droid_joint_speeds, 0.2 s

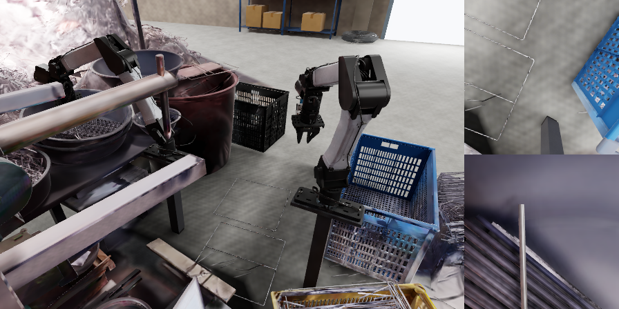R joints -76 113 92 -52 19 43, 56 -751 517, -24 -35 -91, -85 53 2, 35. L joints -143 74 53 -58 1 7, -197 164 507, -16 -10 -98, -50 87 -1, 31. Camera 744 374 1013, -75 -40 -52, -47 88 0

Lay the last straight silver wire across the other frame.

[0.01, 0.02, -0.01, 0.02, 0.01, 0.01, 0.63, 0.00, 0.00, 0.00, 0.00, 0.00, 0.00, 0.67]
